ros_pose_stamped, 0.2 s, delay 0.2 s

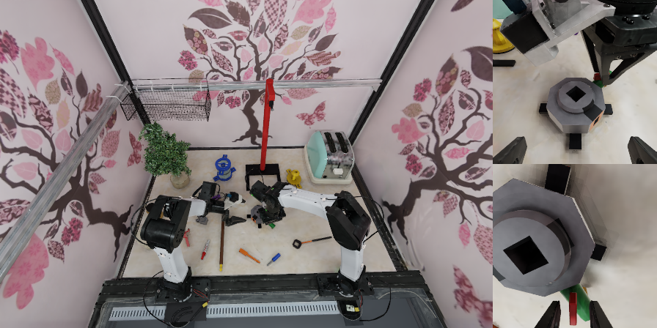R 248 -44 54, 3 1 -100, 28 -96 0, 24. L 291 76 75, 0 -93 -37, -100 0 -1, 87. Camera -127 63 894, 65 -1 -76, -3 -100 -1
right_pose: {position: {x: 0.2482, y: -0.0440, z: 0.0544}, orientation: {x: -0.990, y: -0.142, z: -0.016, w: 0.003}}
right_gripper: {position: 0.0245}
left_pose: {position: {x: 0.2906, y: 0.0756, z: 0.0750}, orientation: {x: 0.584, y: -0.588, z: 0.398, w: 0.393}}
left_gripper: {position: 0.0872}

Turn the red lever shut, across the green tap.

right_pose: {position: {x: 0.2502, y: -0.0421, z: 0.0534}, orientation: {x: -0.990, y: -0.142, z: -0.020, w: 0.006}}
right_gripper: {position: 0.0243}
left_pose: {position: {x: 0.2908, y: 0.0755, z: 0.0751}, orientation: {x: 0.584, y: -0.588, z: 0.399, w: 0.392}}
left_gripper: {position: 0.0881}
